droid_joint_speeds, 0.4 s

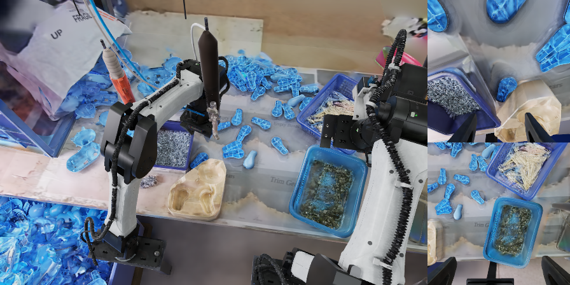R joints -13 78 97 -84 -6 -11, 275 -277 312, 44 0 -90, -1 -100 0, 94. L joints -23 120 103 -79 1 -5, 351 79 107, -9 3 -100, -30 -95 0, 53. Camera -78 -44 851, 48 9 -87, 16 -99 -2

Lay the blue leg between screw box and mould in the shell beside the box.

[0.00, 0.00, 0.00, 0.00, 0.00, 0.00, 0.00, -0.04, 0.16, 0.18, -0.15, 0.01, -0.04, 0.44]
